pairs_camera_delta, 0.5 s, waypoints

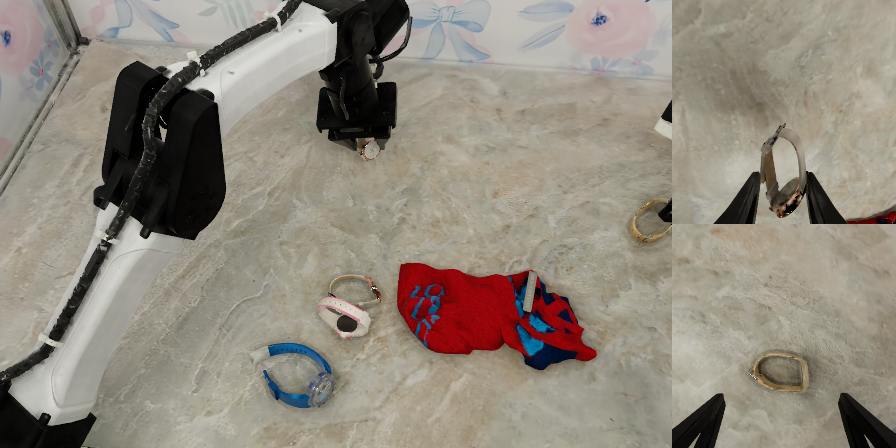R 451 -44 763, -31 27 91, 65 -64 41, 88. L 45 -117 842, 21 42 88, 97 -2 -22, 35. Camera 674, 0 -60 -80

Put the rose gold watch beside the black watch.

R: position x=+0 y=+1 z=+0 rotation rx=-0.1 ry=+0.0 rz=+0.0 grip=+1 | L: position x=-9 y=-18 z=-24 rotation rx=+2.1 ry=+1.2 rz=-1.2 grip=-7
